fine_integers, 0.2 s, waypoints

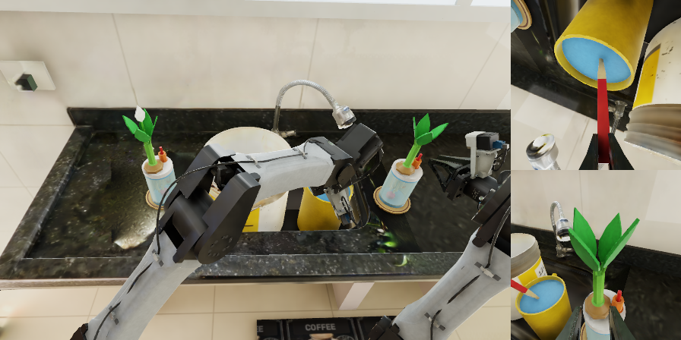R 383 -456 215, 91 39 -15, 40 -92 -1, 27. L 406 -210 146, 67 -15 -73, -18 92 -35, 10. Camera -120 6 702, 70 -6 -71, -4 -100 4
38304,-45575,21452,-21488,-4375,-18511,2739,40645,-20961,14625,-3836,23825,-3503,1044

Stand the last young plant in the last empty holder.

38301,-45566,21457,-21488,-4375,-18511,2673,40980,-21130,11671,-3768,23988,-3187,0
